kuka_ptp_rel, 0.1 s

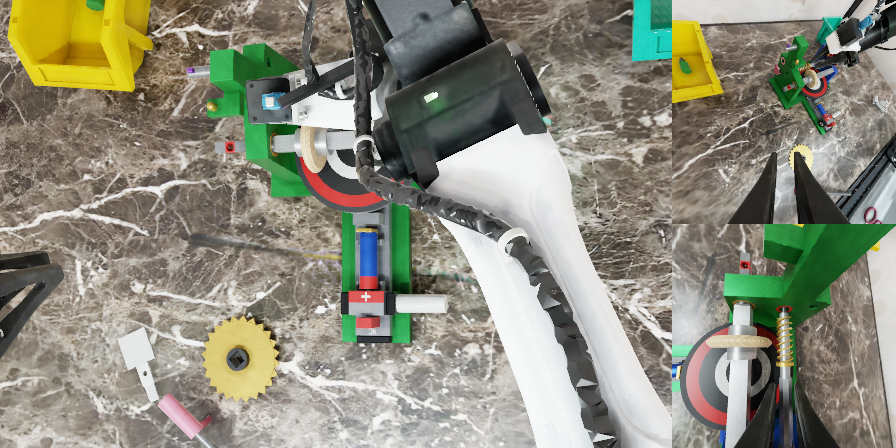R joints 25 125 104 -41 -26 -64, 448 -17 100, 21 57 -79, 96 2 27, 20. L joints -2 68 58 -46 30 12, 295 216 202, 50 -51 -71, -47 -84 27, 18. Camera 299 -189 692, 7 32 -95, 3 -95 -32

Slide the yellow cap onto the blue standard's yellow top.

R: PTP_REL {A1 -0.14, A2 -0.35, A3 -0.05, A4 -0.35, A5 -0.05, A6 -0.14}
R: GRIP(19.3)
L: GRIP(17.7)
